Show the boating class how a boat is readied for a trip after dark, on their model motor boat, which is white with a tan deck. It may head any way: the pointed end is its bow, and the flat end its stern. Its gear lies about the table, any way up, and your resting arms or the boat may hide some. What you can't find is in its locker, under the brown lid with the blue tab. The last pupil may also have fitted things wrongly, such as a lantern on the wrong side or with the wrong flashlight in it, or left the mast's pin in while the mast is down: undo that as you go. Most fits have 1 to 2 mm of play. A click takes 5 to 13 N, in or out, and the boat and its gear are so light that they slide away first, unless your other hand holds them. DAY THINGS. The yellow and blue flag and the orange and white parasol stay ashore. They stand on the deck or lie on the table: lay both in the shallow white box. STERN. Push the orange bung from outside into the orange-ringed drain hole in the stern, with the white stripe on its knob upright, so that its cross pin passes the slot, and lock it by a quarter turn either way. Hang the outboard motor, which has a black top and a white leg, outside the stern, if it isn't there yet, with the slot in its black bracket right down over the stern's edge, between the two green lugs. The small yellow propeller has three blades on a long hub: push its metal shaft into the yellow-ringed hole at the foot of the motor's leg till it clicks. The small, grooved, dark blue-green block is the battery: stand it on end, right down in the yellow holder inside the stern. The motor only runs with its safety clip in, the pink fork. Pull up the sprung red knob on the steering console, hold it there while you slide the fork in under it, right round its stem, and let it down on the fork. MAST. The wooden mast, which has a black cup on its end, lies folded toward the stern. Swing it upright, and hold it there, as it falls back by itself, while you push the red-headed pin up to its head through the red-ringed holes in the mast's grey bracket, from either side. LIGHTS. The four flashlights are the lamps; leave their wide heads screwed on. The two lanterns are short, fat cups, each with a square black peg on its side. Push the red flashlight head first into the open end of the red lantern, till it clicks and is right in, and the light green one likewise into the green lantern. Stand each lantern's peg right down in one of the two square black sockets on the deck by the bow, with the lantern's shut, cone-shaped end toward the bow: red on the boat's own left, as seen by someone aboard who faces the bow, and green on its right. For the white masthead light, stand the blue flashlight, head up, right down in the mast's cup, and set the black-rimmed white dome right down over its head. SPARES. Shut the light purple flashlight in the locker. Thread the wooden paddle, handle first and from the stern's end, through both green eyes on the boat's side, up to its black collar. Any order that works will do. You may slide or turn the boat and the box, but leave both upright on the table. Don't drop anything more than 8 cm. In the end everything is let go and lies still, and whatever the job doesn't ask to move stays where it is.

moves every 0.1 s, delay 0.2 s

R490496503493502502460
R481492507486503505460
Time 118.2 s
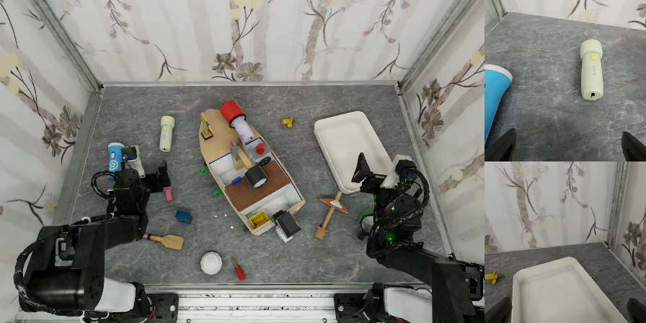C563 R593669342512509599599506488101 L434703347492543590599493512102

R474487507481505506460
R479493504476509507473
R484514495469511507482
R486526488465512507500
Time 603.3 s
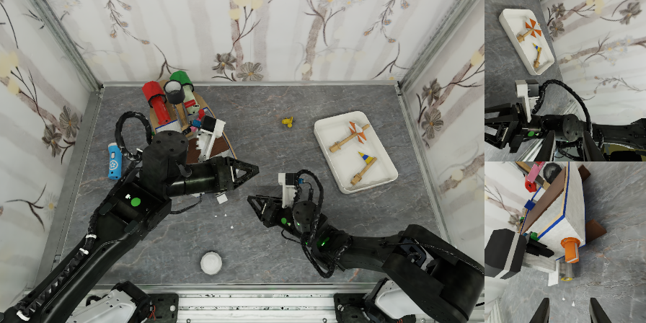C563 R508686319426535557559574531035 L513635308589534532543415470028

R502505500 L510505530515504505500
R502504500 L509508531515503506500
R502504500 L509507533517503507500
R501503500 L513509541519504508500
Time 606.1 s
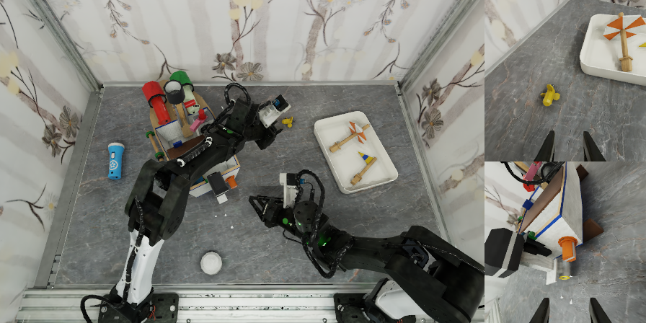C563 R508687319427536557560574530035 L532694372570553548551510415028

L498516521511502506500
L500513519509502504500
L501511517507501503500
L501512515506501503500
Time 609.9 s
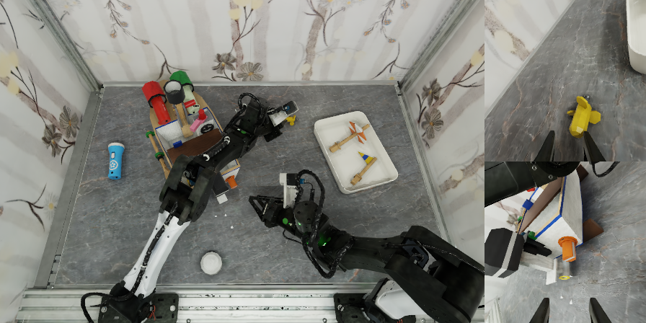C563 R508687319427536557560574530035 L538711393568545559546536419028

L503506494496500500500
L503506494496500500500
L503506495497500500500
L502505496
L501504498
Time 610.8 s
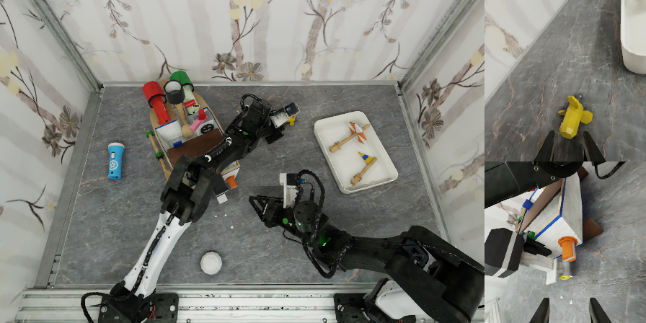C563 R508687319427536557560574530035 L540712392568546557546534418028

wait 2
L499501500500500500472
L499501500500500500472
L499501500500501500490
hold
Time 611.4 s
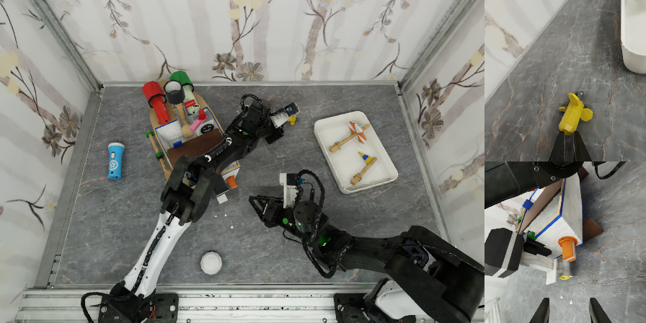C563 R508687319427536557560574530035 L540713392568547557546534418005

hold
L501501498
L501500498
hold
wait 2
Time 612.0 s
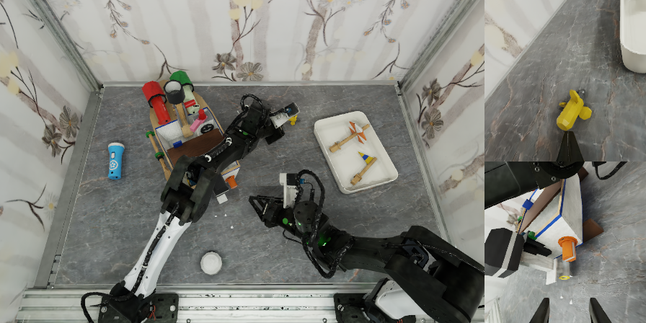C563 R508687319427536557560574530035 L540713391568547557546533418000

hold
L501498501
L500498501
L500498501
L500498501
L501498501
L501498501
L501498501
L500498501
L500498501500499500527
L500498501500499500527
L500498501500499500519
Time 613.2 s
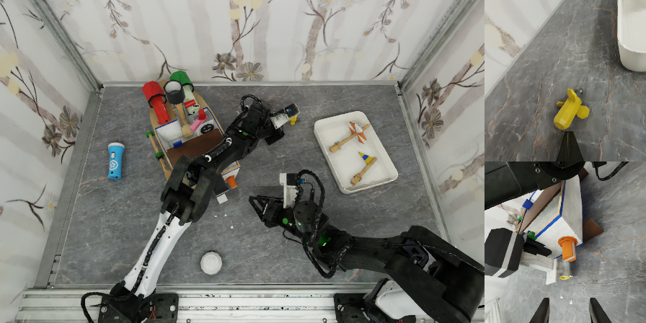C563 R508687319427536557560574530035 L540713391568547556545533417004

L500498501
L500498501
L499498502
L491491495
L483486488
L477479480
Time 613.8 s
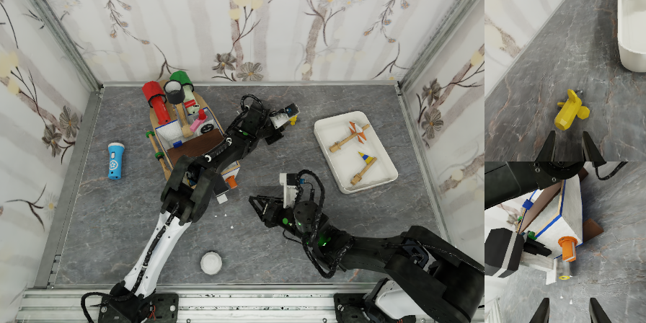C563 R508687319427536557560574530035 L540713391568547556545533417026

L474465480
L481465490503500498500
L489466500505500497500
L497471503506501497500
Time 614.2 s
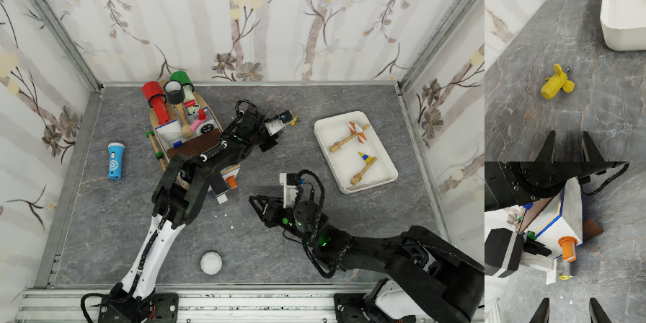C563 R508687319427536557560574530035 L534714384566552554545530416026

L499478500504502498500
L500479499504502498500
L500479499504501498500
L500480500504501498500
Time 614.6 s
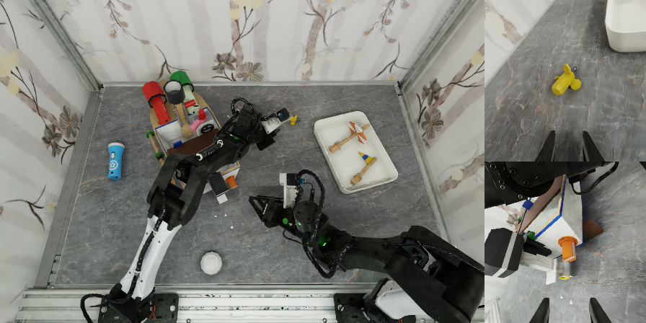C563 R508687319427536557560574530035 L532712384566550555546531417026

L500483501503501498500
L500490501
hold
L499505500
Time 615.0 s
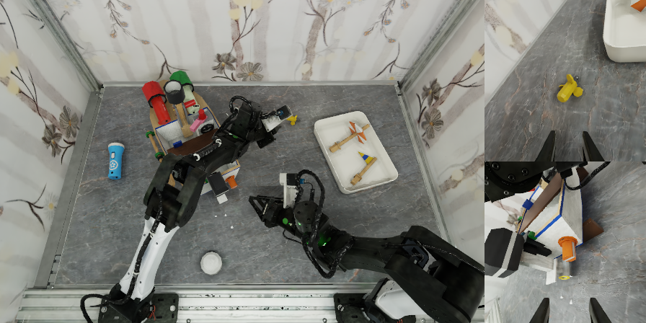C563 R508687319427536557560574530035 L532706384568547556545534417026

L499506499
L499506499
L499506499
L499505499
L499505500
L499505500
L500505499
L500505499
L492495491498498501500
L484486482496497501500
L478474475495496502500
L484463486499496500500
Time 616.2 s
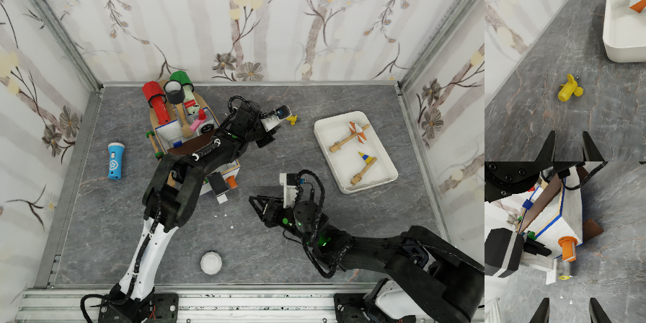C563 R508687319427536557560574530035 L531707382568549555545532417026

L485455487501495498500
L482462483499495499500
L476472474495494501500
L481478482496494501500
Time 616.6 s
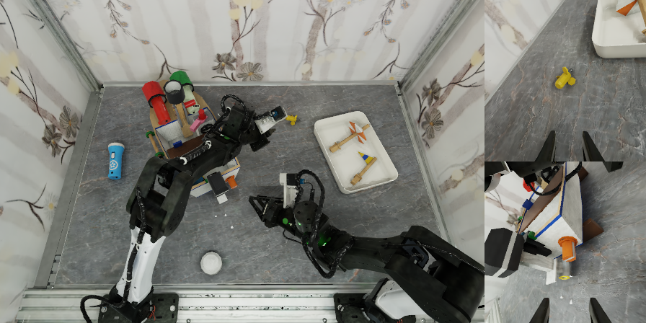C563 R508687319427536557560574530035 L526699375567551555545531416026

R504501509502497496490 L481476482496494501500
R508502517505494492490 L479476479496494502500
R510502524507492489495 L474476472494493502500
R503500517506492491500 L479479480496494502500
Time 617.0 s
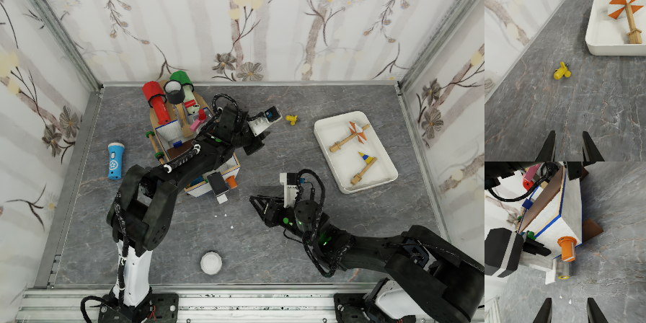C563 R510687321427537557561573531029 L520692368565554554547528416026

R500500514506489491500 L479478480496494501500
R502502515506488489500 L477481478495493502500
R506503522507488488500 L472483470493493503500
R503501516506490491500 L479485478495494502500
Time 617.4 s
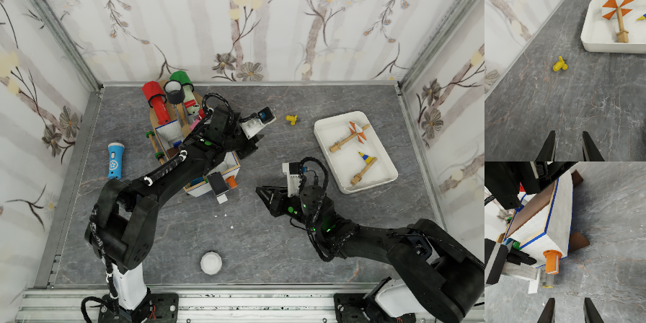C563 R513688327427541555565565538026 L515685360563556554549525416026

R502503513506489490500 L479483478495494502500
R503504514506488489500 L476486475494493503500
R507503521507488488500 L471488468492492504500
R505501516506491491500 L477489476494493503500
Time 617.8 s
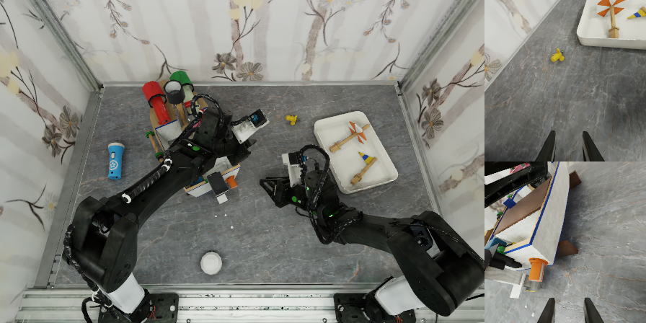C563 R515689334427545551568556548026 L508679351560560553551522417026

R504502514505490490500 L477488476495493502500
R504504514505488489500 L474491473493493503500
R507503521506488488500 L469492466492493504500
R505502516505490490500 L476492475494494503500
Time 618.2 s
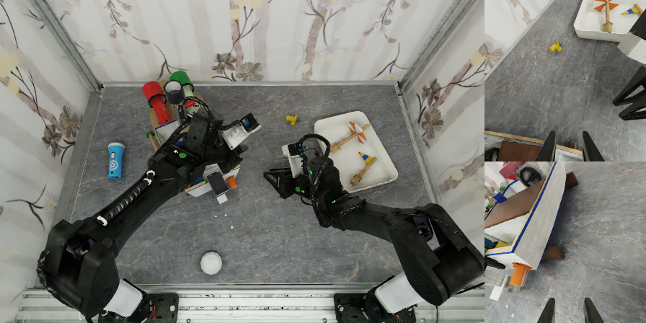C563 R518690340428549549569546556026 L502674342557564552554519418026

R504504513505490490500 L476492474494494503500
R505505513505489489500 L474497472492493504500
R508505520506488488500 L469498465491493504500
R507503515504491491500 L476497473493494503500
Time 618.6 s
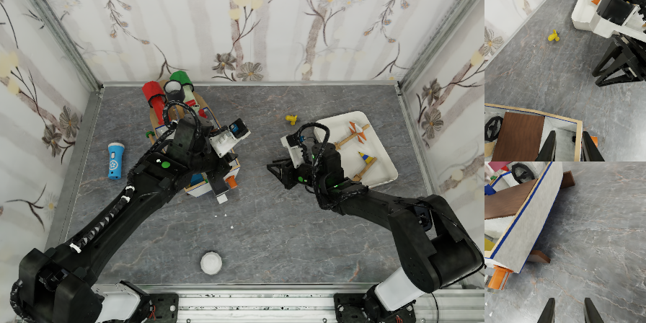C563 R520690345429553547569537562026 L496669335555566551556517419026

R506503514504490491500 L475497472493494503500
R506505513504489490500 L474500470492493504500
R508504520505488488500 L469501463491493505500
R506503514504490491500 L476500471493494504500
